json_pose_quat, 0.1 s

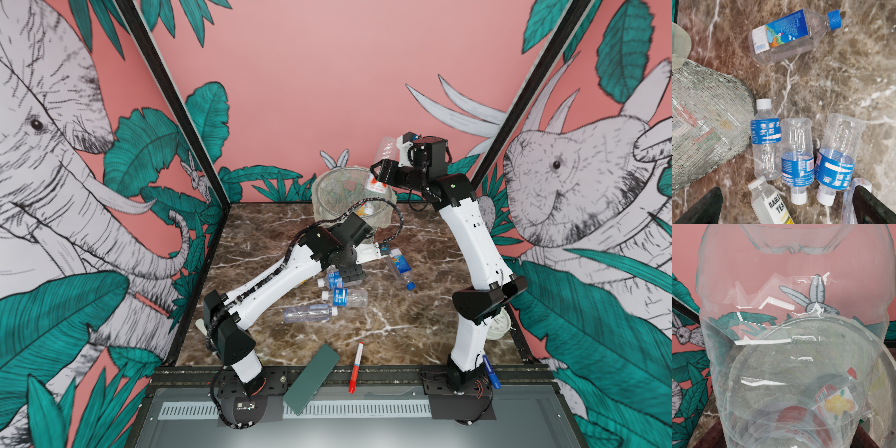R 485 -80 418, 76 48 -43, 25 -84 -49, 63. L 281 -5 245, 37 -36 -86, -93 -16 -33, 80. Camera -101 61 890, 63 -1 -78, -1 -100 0
{"right": {"position": [0.485, -0.080, 0.418], "rotation": [0.285, -0.846, 0.004, -0.451], "gripper": 0.063}, "left": {"position": [0.281, -0.005, 0.245], "rotation": [0.009, 0.713, -0.649, 0.265], "gripper": 0.080}}

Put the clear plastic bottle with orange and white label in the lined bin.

{"right": {"position": [0.515, -0.070, 0.446], "rotation": [0.275, -0.806, 0.004, -0.525], "gripper": 0.057}, "left": {"position": [0.267, -0.003, 0.221], "rotation": [-0.038, 0.711, -0.661, 0.235], "gripper": 0.081}}
